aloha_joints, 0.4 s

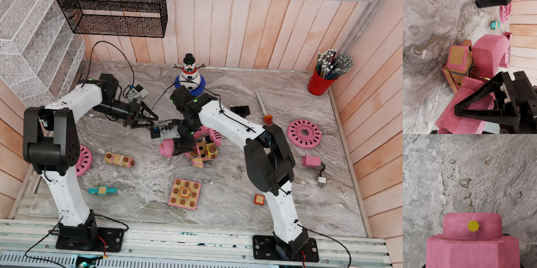R joints 42 125 105 -56 -26 -62, 304 70 81, -14 47 -87, 95 30 1, 60. L joints -1 116 86 -59 63 3, 376 145 127, -2 -89 -45, -6 -45 89, 43. Camera -91 -30 853, 50 1 -86, 4 -100 2
[-0.018, 2.030, 1.497, -1.034, 1.106, 0.051, 0.47, 0.737, 2.190, 1.829, -0.971, -0.457, -1.083, 0.66]

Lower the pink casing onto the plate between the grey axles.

[-0.018, 2.030, 1.497, -1.034, 1.106, 0.051, 0.47, 0.712, 2.181, 1.796, -0.981, -0.425, -1.110, 0.52]
